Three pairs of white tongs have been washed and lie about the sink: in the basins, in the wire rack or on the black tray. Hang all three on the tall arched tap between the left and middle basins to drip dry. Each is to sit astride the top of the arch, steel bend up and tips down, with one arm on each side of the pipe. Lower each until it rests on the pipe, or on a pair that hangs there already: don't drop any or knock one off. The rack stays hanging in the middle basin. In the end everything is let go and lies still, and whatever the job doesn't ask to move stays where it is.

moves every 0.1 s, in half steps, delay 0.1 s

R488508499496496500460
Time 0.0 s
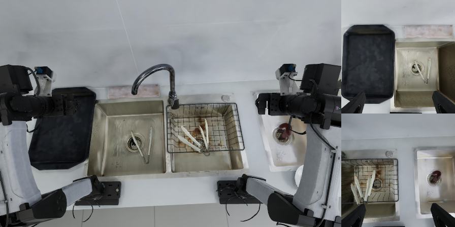C568 R581642321502588547600497501095 L404644321498589545600500504095

R478518501494492502460
R456534498488486503460
R444548495484484503473
R434554490480480503482
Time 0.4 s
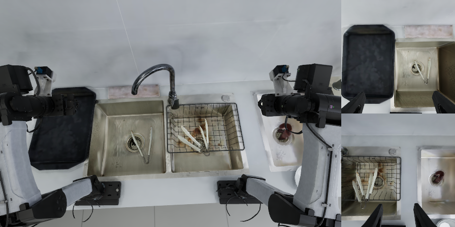C568 R577645321499590544600498507039 L404644321498589545600500504095

R433556486478480503500
R443548487480484501500
R443550483480484501500
R441552481480484501500
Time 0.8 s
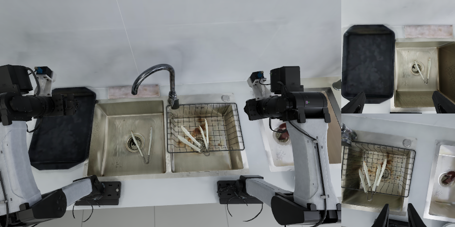C568 R566654319492594533598501520028 L404644321498589545600500504095

R443550481482484501500
R441550483480484499500
R439550483480482499500
R443548483482484501500
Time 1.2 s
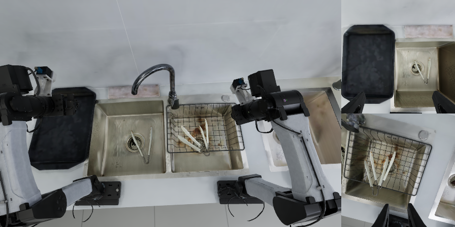C568 R556662316489597522595504530028 L404644321498589545600500504095

R443552477480484501500
R441552475480484501500
R441548475480484501500
R439552473480482501500
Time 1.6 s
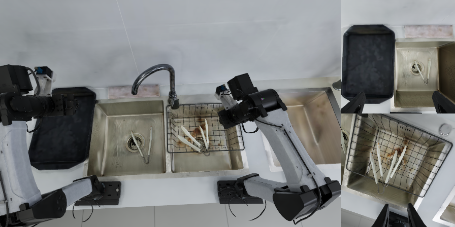C568 R546670313489599512591505540028 L404644321498589545600500504095

R437552471480482501500
R439550471480482501500
R437552471478484501500
R438554469478484503500
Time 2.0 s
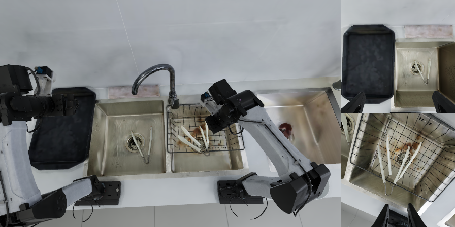C568 R537679310489599502586508550028 L404644321498589545600500504095

R442552467478484503500
R444554463478484501500
R444554463478484501500
R446552461478484501500
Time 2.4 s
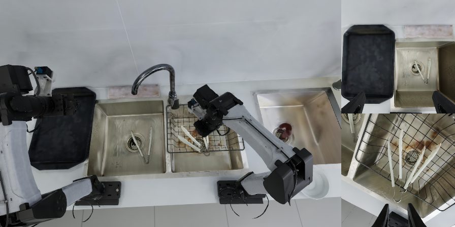C568 R528687306490599493581512557028 L404644321498589545600500504095

R458550464480488501500
R470544468484490501500
R478538471486494499500
R483528475488496499500
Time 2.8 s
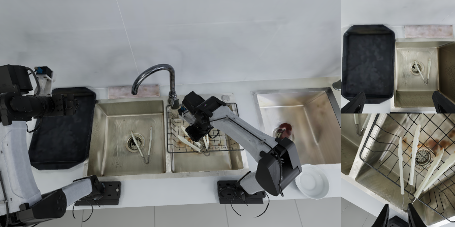C568 R521695302491598485577516562028 L404644321498589545600500504095

R489524479490498499500
R497522482490498499500
R499522484492500500500
R499522484492500500500
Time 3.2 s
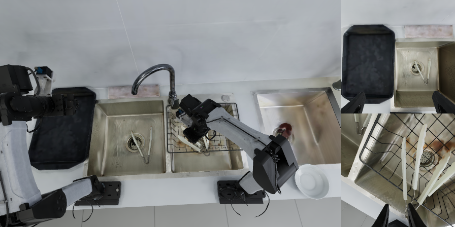C568 R520699302491598484576517563028 L404644321498589545600500504095

R501518484492500500500
R499516484492500500500
R501518484490500499500
R501516482490500497500
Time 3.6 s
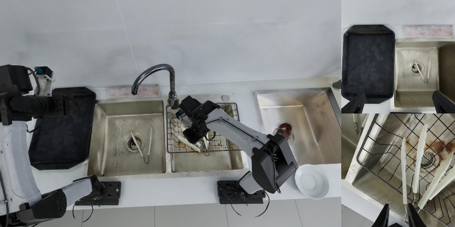C568 R519701302491598484576517563028 L404644321498589545600500504095

R501512482490500497500
R503508482490500497500
R503504482490498497500
R503504480490498497500
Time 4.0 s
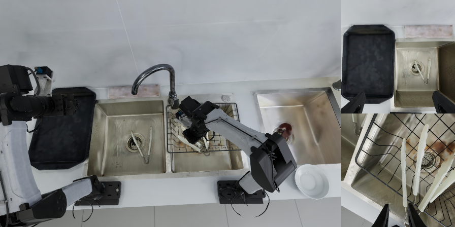C568 R519703302490598484576517563028 L404644321498589545600500504095

R503504480490500497500
R503504480490500497500
R503504480490500497500
R503504480490498497500
R503504480490498497500
R503504480490500497500
R503504480490500497500
R503504480490500497500
R503504480490498497500
R503504480490498497500
R503518482490500499500
R503530482492500500500
R503552484492500500500
R503564488492502502500
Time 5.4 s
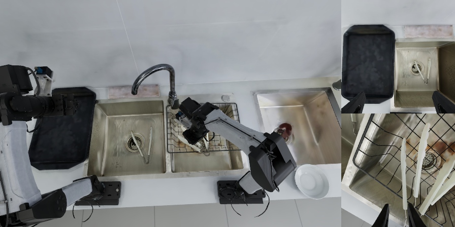C568 R520705301490598484576518563028 L404644321498589545600500504095

R500568492494502502500
R498562494496502504500
R494546496
R494536498
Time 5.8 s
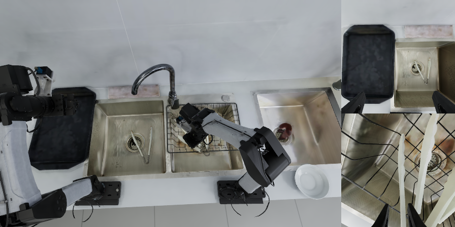C568 R520716300491598483576518562028 L404644321498589545600500504095

R496532496
R498530492494500502500
R501524488492500500500
R503520488492502500500
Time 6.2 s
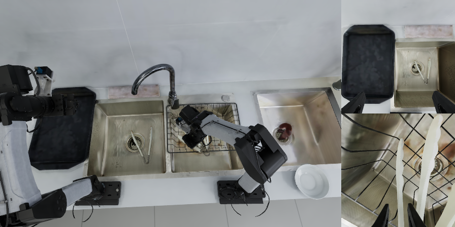C568 R519720301489598484576518563028 L404644321498589545600500504095

R503520488492502500500
R505520486492502500500
R505520484492500500500
R505516484492500500500
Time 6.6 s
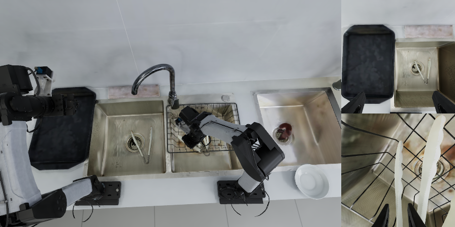C568 R519723301489598485576518563028 L404644321498589545600500504095

R505512484492500500500
R505510486490502497500
R505508484490502497500
R507506484490500497500
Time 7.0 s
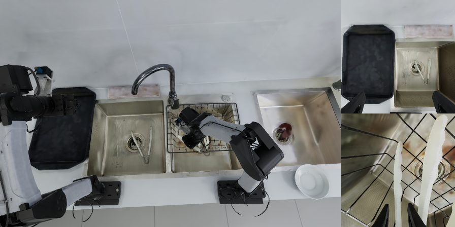C568 R519724301489598485576518563028 L404644321498589545600500504095

R505502484492500500500
R505502484492500500500
R505502484490502499500
R505502484490502497500
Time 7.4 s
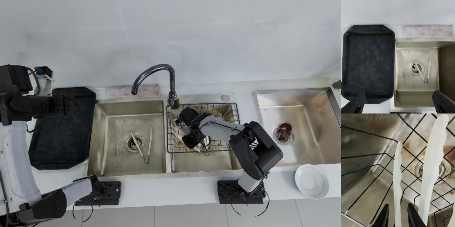C568 R519725301489598485576518563028 L404644321498589545600500504095

R507502484490500497500
R507502484490500497500
R507502484490500497500
R507502484490500497500
R507502484490500497500
R507502484490500497500
R507500486492500498500
R505498488494500498500
R502498494
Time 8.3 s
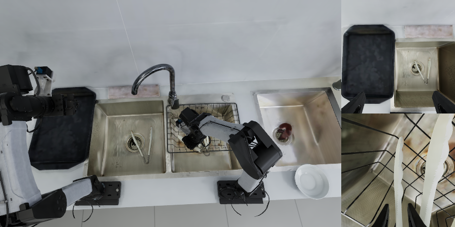C568 R519725300489598483576519562028 L404644321498589545600500504095

R500498496
hold
hold
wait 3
R500498498498500500472
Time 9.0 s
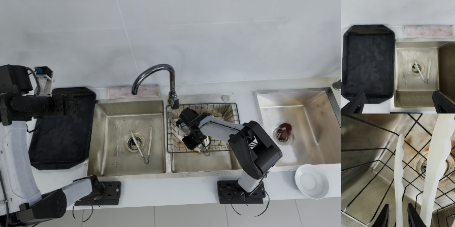C568 R520725299490598482576520562028 L404644321498589545600500504095

R498498500500500500472
R498498502500500500490
R500498502500500500493
R500498502500502500493
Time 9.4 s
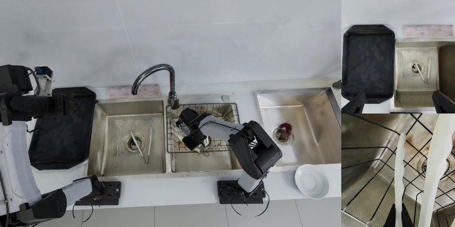C568 R520725299490598481576520562008 L404644321498589545600500504095

R500498502500500500493
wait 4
R500484502
R500470502
R494444504500504502493 L516500501502504500466
R490420505500508504493 L530498502506510498466
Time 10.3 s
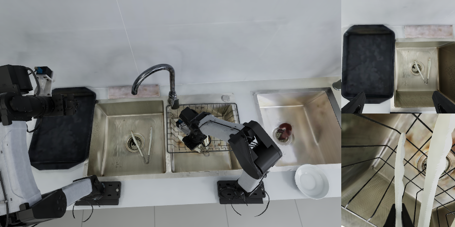C568 R520724299491597479576520561008 L404644321498589545600500504087

R473408509497522510493 L558496499512518499481
R464408508491534514493 L578492494516522497500
R472436500491530512493 L562488495516516495500
R478448497487530509493 L560488495518516493500
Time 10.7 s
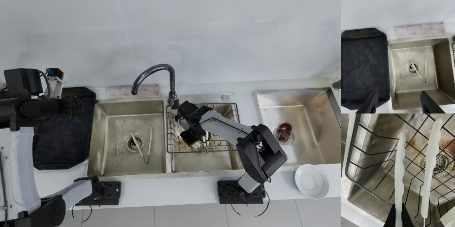C568 R516713301485597479580525554008 L412645321503588548600500493061

R478450495487530509493 L568492496519518491500
R470442502489532511493 L585494491519524491500
R466438506489534513493 L591488489521528489500
R466436504487536513493 L589486489523528489500
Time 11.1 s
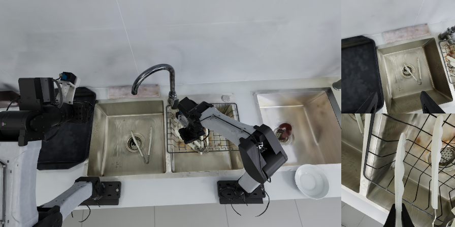C568 R512708301479594474586530540008 L424644319511584554598499481061

R468438502485534513493 L583490492521526489500
R470438502485536513493 L585490493521526487500
R472440500483536513493 L587488493523526487500
R474444501485534511493 L582488494521524487500
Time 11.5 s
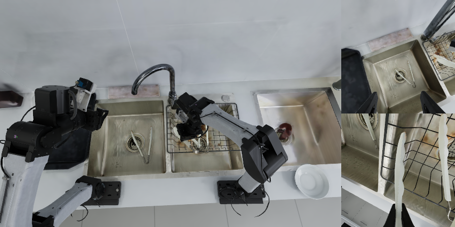C568 R508701302471591470590536523008 L437644316524578558594497465061

R474444503483532511493 L583484490523524485500
R474444507483534511493 L583482490523524485500
R476446507483532511493 L579484488523522487500
R476450507481532511493 L579480488523522485500
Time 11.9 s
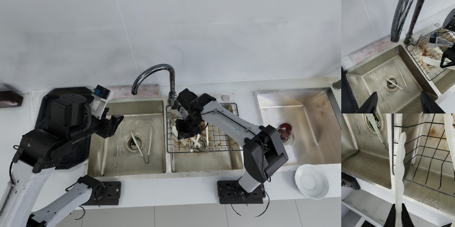C568 R504696303463587467591541505008 L452645312538572558586496449061

R476452505479532511493 L579480490525522485500
R476454505481530511493 L575480490523520485500
R476456507479530511493 L579480488525522485500
R478456507479530511493 L581476488525522483500
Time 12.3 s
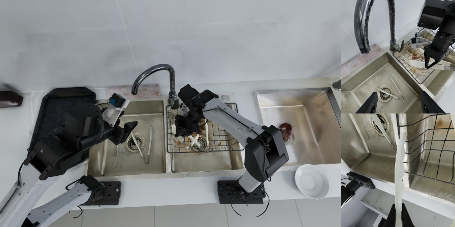C568 R501691304455582465589543488008 L464645308551565557577496436061

R477456509479530511493 L581476486525522483500
R473450513473534511493 L579474482525520483500
R469440516469536510493 L579474478523520481500
R465434520465538512493 L567474480521516483500
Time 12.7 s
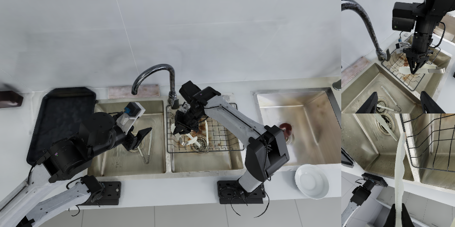C568 R499685306447577464585544470008 L477645303562557554566499425061

R465434522463540512493 L555476485517512483500
R467438518459538510493 L536476494515506485500
R469442516462536508493 L526480497511504489500
R473452513468528508493 L516484501509500490500
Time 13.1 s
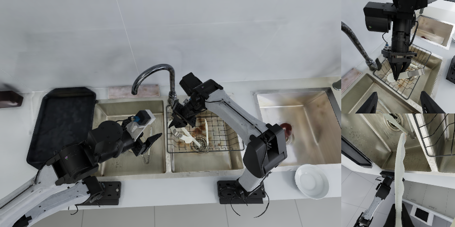C568 R494676310437569463575540448008 L485643300570550551559501419061

R479458511470524508493 L512484501506500492500
R481464509474520507493 L508488502504500494500
R483466511478518507493 L506490502504500496500
R483472509480516507493 L506490502
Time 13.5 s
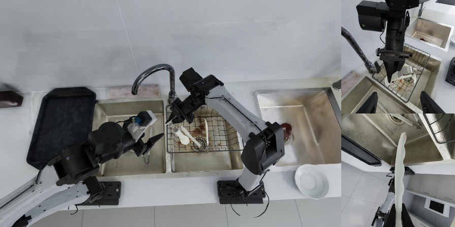C568 R491672313432563462567534434008 L487642300571548551558501419061

R485476509482514507493 L506492502
R488486507486512507493 L506492502
R488494507490508507493 L506490502
R490498507494506508493 L506492502
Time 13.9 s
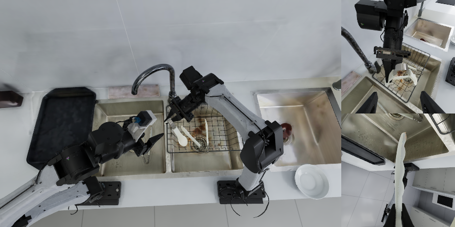C568 R490670314429559462563528427008 L487642300571548552558501419061

R490504505496504508493 L506492502
R492504506498504506493 L506492502
R494504502498502506493 L506492502
R494502502 L506492502
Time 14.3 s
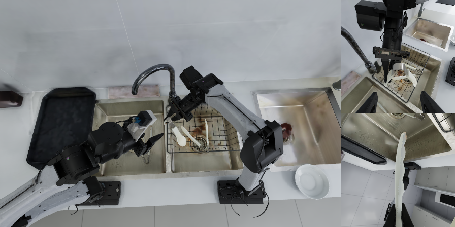C568 R490670314428558462561527426008 L487642300571548552558501419061

R494500502 L504492502
R496502502 L502496502
R496502502
R496500502
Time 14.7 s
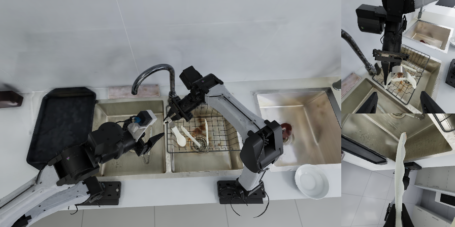C568 R490670314428558462561527426008 L487641300572546552558501419061

R494500500
R494500500
R494500500
R494500500
R494500500
R496500500
hold
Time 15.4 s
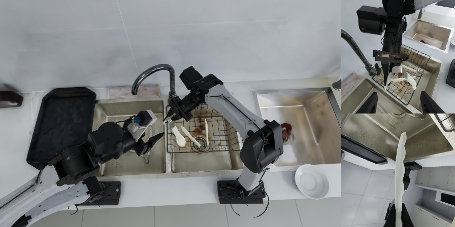C568 R489671315427557462560528425008 L487641300572546552558501419061

hold
hold
hold
hold
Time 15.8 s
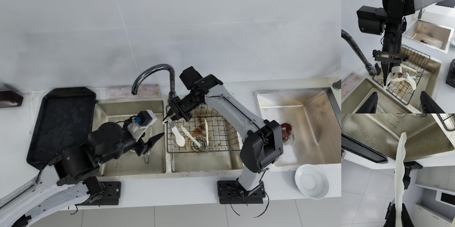C568 R489670315426556462560528425008 L487641300572546552558501419061

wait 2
L510504505498500498500
L517508511
L527516519496500496500
L533518526496502496500
L525510519496502496500
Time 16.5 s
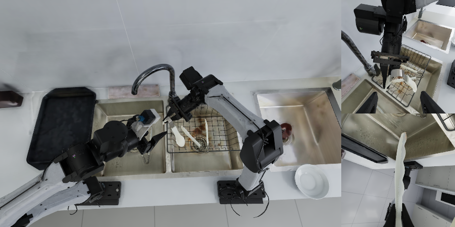C568 R489671315426556462560528425008 L490644302571547552558501419061

L525504517498502494500
L521500517498500492500
L521502519498500494500
L515504515
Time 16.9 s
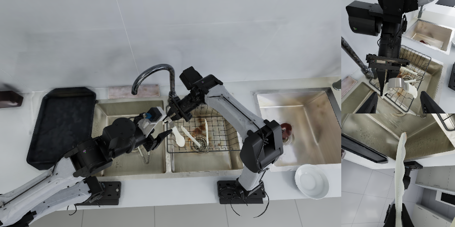C568 R489671315426556462560528425008 L494646304572547551558500419061

L513502513
L511500513
L513500513
L511500511
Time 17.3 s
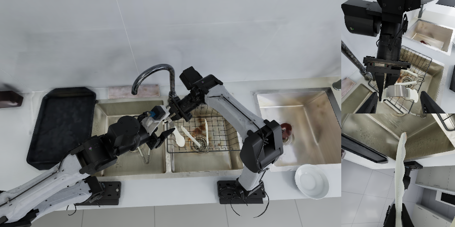C568 R489671315426556462560528425008 L496647306572547551558500419061

L509500511
L507498510
L508498508
L506498508
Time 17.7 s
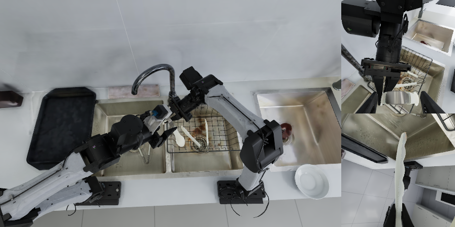C568 R489671315426556462560528425008 L498648307572547551558500419061

L504498506
L502496504
L500496504
L500496504
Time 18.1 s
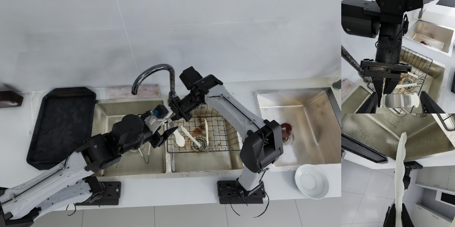C568 R489671315426556462560528425008 L498648307572546551558500419061

L500496504
L500498504
L500496504
L500496504
L500496504
L500498504
L500498504
L500498504
L500498502
hold
L500498504498500498460
L500498502498500498460
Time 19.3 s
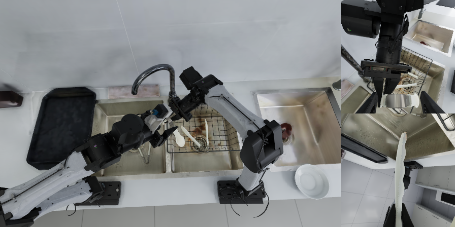C568 R489671315426556462560528425008 L498648307572546551558499419052

L500498502498500498478
L502498500498502498495
L502498498498502498495
L504498498498502498495
L504498498498502498505
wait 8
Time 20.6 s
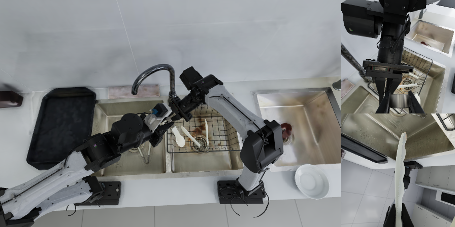C568 R489671314427556462560528425008 L498648308572546552559499419026

hold
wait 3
R500500500500500500535
R500500500500500500535
R500500500500500500524
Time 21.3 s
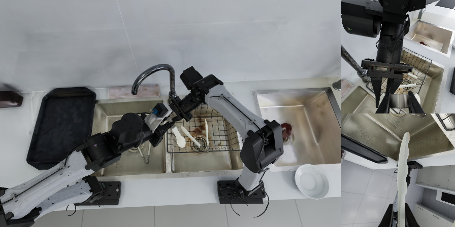C568 R489670315426556462560528425029 L499649307573547550558497418026

L494492506506498500500
R500506500 L492490506506496500500
R500506500 L492490506506496500500
R512498505 L492490506506496500500
R523490511 L492490506506496500500
R543478516502498496500 L492490506506496500500
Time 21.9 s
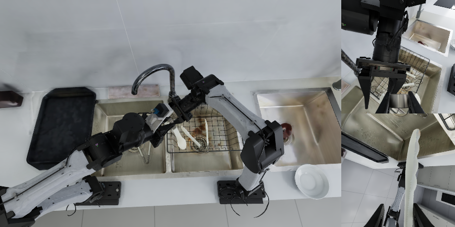C568 R489669315426556463559529425041 L499649307574547549557496418026

R559470523504494496500 L494490506506498500500
R560494507513482491500 L479486511506496502500
R555526491519472485500 L467484516506496504500
R547560477523462477500 L442478527506496506500
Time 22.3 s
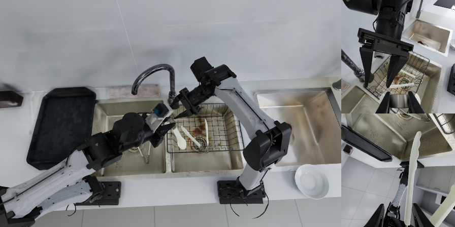C568 R497662319425557467559536428041 L499649307573547549557495418026

R545570474525458475500 L424468528506496508500
R545570478525458475500 L411458523506498508500
R541568478521458477500 L409458513505502510500
R539564478517462477500 L416468505503504512500
